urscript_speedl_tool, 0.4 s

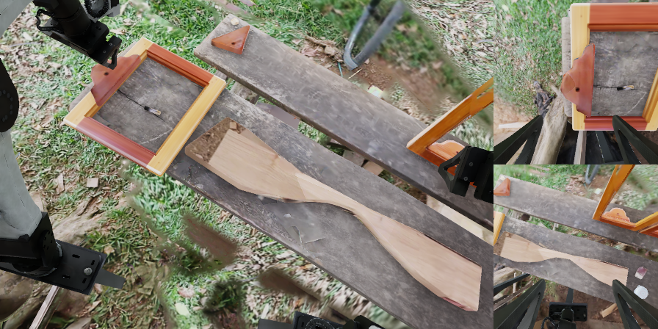R 428 397 180, 11 86 49, 97 1 -23, 94. L -240 589 501, 8 99 14, 89 0 -46, 94. Camera 712, 15 90 40, 99 -17 0

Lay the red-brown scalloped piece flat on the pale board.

speedl(in_tool([0.000, 0.000, 0.000, 0.00, 0.00, 0.00]), a=5) # right
rq_move(0) # right
speedl(in_tool([0.013, -0.001, 0.102, 0.00, 0.00, 0.00]), a=5) # left
rq_move(0) # left
